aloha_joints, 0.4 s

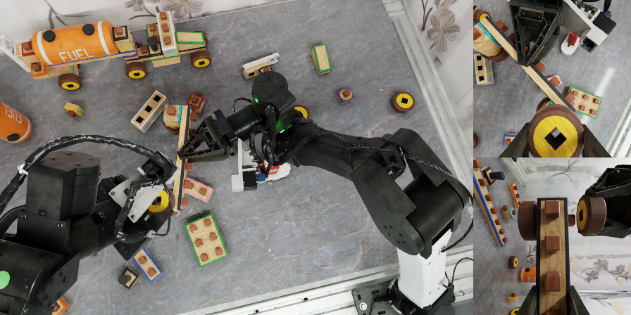R joints 27 126 72 53 -80 -92, 344 58 173, -30 96 -1, -1 0 100, 31. L joints -27 76 73 -58 18 29, 261 117 224, 27 -47 -84, -86 -50 0, 51. Camera 162 7 759, 26 -6 -96, -22 -98 0
[-0.477, 1.333, 1.277, -1.018, 0.309, 0.505, 0.55, 0.471, 2.202, 1.257, 0.918, -1.395, -1.610, 0.33]

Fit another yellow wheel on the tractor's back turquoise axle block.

[-0.478, 1.357, 1.278, -1.006, 0.284, 0.504, 0.11, 0.471, 2.202, 1.257, 0.918, -1.395, -1.610, 0.00]
